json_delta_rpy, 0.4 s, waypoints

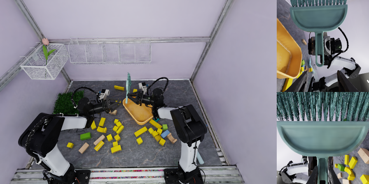R 407 -8 200, 25 97 4, 21 -2 -98, 19. L 359 53 196, 26 -96 6, -24 -1 97, 51. Camera -53 -63 790, 64 -1 -77, -2 -100 -1

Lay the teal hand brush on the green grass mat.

{"right": {"position": {"x": 1.8, "y": -0.2, "z": 3.3}, "rotation": {"roll": 0.0, "pitch": -0.9, "yaw": -0.5}, "grip": 0.00}, "left": {"position": {"x": -0.3, "y": -0.2, "z": 0.5}, "rotation": {"roll": 0.0, "pitch": -0.1, "yaw": -0.1}, "grip": 0.54}}
